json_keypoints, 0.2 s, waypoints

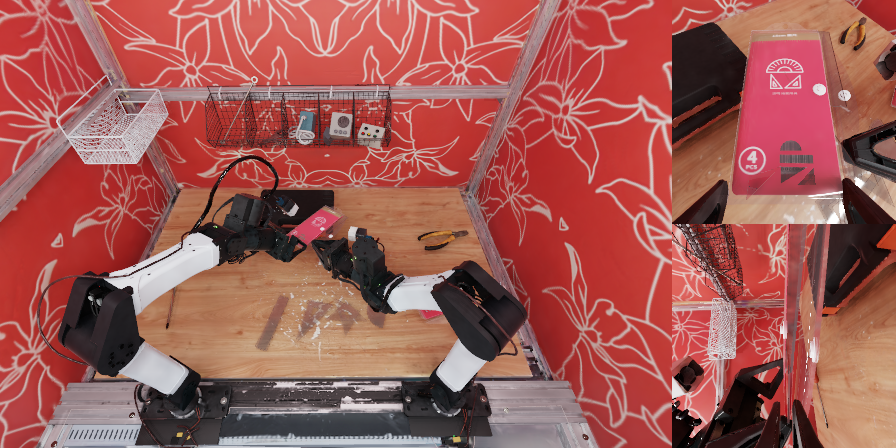R 329 0 180, 67 73 -14, -9 -10 -99, 10. L 345 68 179, 50 -56 -67, -66 -74 13, 80. Camera -197 -51 848, 67 0 -74, -1 -100 0
{"right": {"points": [248.4, -87.9, 196.4, 329.9, 1.4, 195.0, 327.1, -1.6, 164.9]}, "left": {"points": [285.5, 134.7, 259.4, 312.2, 30.9, 185.9, 377.9, 105.0, 173.0]}}

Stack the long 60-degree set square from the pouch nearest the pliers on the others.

{"right": {"points": [248.8, -88.1, 194.8, 329.5, 1.9, 192.0, 326.6, -1.4, 162.3]}, "left": {"points": [285.5, 134.7, 259.4, 325.6, 46.0, 183.3, 364.3, 89.7, 175.6]}}
